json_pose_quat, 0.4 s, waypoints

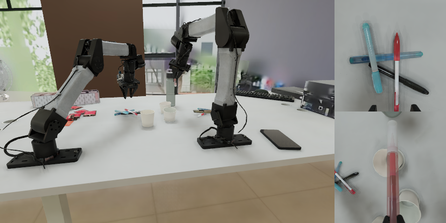R 347 -197 199, 39 18 -90, -37 -87 -33, 8. L 420 53 106, 21 11 -97, 47 -88 0, 35. Camera -580 22 329, 94 -18 -31, -18 -98 0
{"right": {"position": [0.347, -0.197, 0.199], "rotation": [0.132, -0.951, 0.217, -0.174], "gripper": 0.008}, "left": {"position": [0.420, 0.053, 0.106], "rotation": [0.028, -0.963, -0.243, -0.117], "gripper": 0.035}}

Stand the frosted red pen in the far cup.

{"right": {"position": [0.346, -0.184, 0.207], "rotation": [0.134, -0.946, 0.255, -0.146], "gripper": 0.000}, "left": {"position": [0.420, 0.054, 0.105], "rotation": [0.028, -0.963, -0.243, -0.116], "gripper": 0.034}}
